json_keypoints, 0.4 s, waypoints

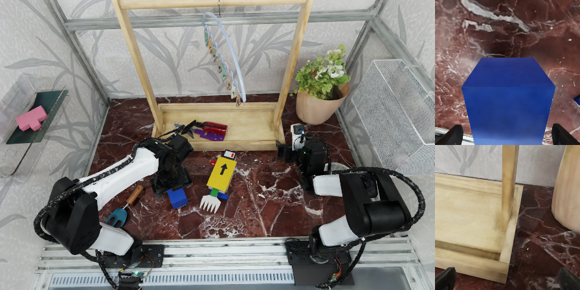R 384 -264 103, 92 13 -36, 16 -99 5, 92. L 198 169 91, 0 0 -100, 39 -92 0, 80. Camera -145 2 867, 56 1 -83, -2 -100 -3
{"right": {"points": [272.9, -280.4, 146.3, 374.5, -209.1, 99.8, 392.8, -319.8, 105.9]}, "left": {"points": [198.0, 169.5, 211.1, 217.0, 122.9, 91.2, 178.3, 215.1, 91.0]}}

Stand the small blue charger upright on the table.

{"left": {"points": [198.0, 169.5, 199.3, 217.0, 122.5, 79.7, 179.6, 214.8, 78.9]}}
